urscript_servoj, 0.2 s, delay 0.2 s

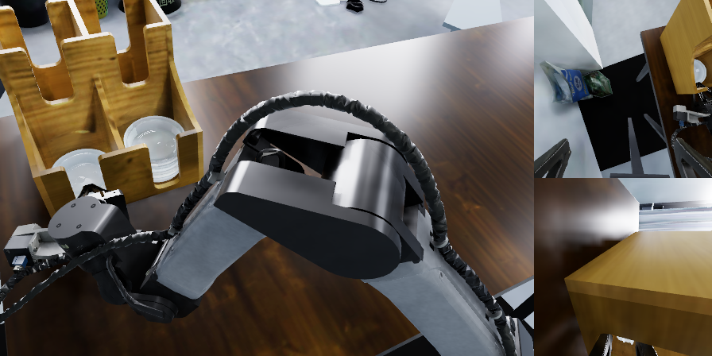R joints 63 136 69 44 44 -72, 354 117 30, 92 27 -28, 28 5 96, 23. L joints 14 77 99 -83 5 12, 278 361 313, 49 3 -87, 1 -100 -3, 93. Camera -83 7 554, 63 -21 -75, -21 -97 10
servoj([1.0912, 2.3700, 1.2078, 0.7613, 0.7602, -1.2524]) # right
rq_move(192) # right
servoj([0.2404, 1.3457, 1.7197, -1.4450, 0.0882, 0.2134]) # left
rq_move(0) # left

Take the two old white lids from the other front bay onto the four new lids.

servoj([1.0806, 2.3681, 1.2305, 0.7137, 0.7551, -1.2632]) # right
rq_move(207) # right
